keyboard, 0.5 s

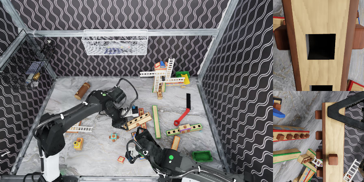R 21 730 304, -27 50 82, -48 -81 34, 62. L -64 773 363, 49 84 -24, 9 -32 -94, 32. Camera 914, -1 79 62, 100 1 0

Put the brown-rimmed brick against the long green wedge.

L> d2 f4 s4 k1 e1 x32
